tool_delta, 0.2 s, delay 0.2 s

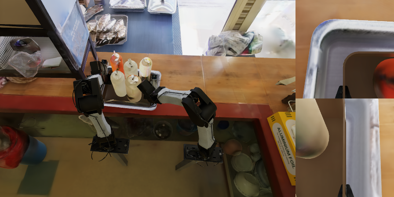R 43 904 533, 4 77 64, 100 3 -10, 2. L -252 902 636, 8 79 61, 99 -3 -10, 3. Camera 947, 1 88 47, 100 -1 0

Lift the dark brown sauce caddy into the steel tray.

R476514513496491497498 L466496517502488501497
